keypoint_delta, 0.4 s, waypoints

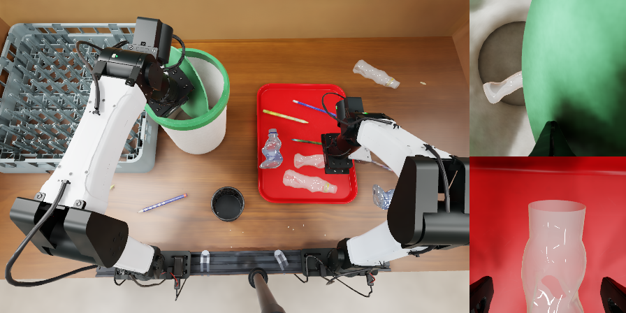R 288 758 232, 0 100 -2, -1 -2 -100, 75. L -132 556 329, 15 92 35, 76 -33 55, 0. Camera 785, 0 95 31, 100 0 0

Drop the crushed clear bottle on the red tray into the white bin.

R498504499496502502497500493 L501500500499499501499499501
